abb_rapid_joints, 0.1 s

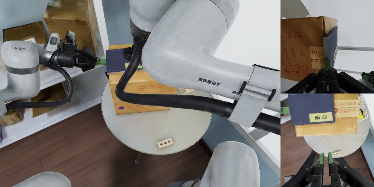R joints 61 -45 -26 -138 -30 105 52, 375 -87 422, 26 -3 -96, -6 -100 1, 14. L joints -105 -50 102 -122 -31 125 28, 544 57 282, -6 -96 -27, -4 -27 96, 0. Camera 8 2 838, 54 -11 -84, -18 -98 1
T_ROB_R: MoveAbsJ [61.2,-44.9,-25.7,-137.6,-29.8,105.2,51.5], vmax, fine, tool0;
T_ROB_R: g_MoveTo 13.7;
T_ROB_L: MoveAbsJ [-105.0,-50.4,102.5,-122.1,-31.1,124.7,27.6], vmax, fine, tool0;
T_ROB_L: g_MoveTo 0.0;

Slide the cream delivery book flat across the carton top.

T_ROB_R: g_MoveTo 14.0;
T_ROB_L: MoveAbsJ [-106.3,-49.4,101.7,-123.2,-32.3,127.1,25.9], vmax, fine, tool0;
